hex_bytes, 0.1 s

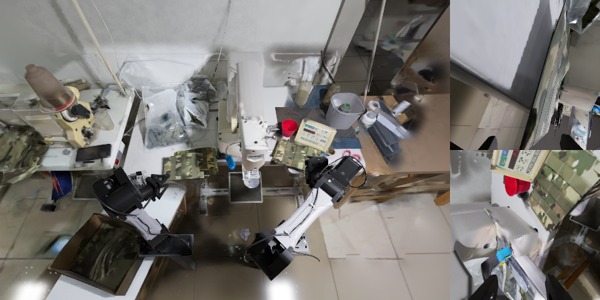R 289 761 428, -9 59 80, 15 80 -58, 46. L -295 968 462, 61 42 67, 26 -91 33, 58. Camera 985, -2 84 54, 100 3 0

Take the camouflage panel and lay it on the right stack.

79E7A67A480780D8047F68077FE7FC800800800C7F
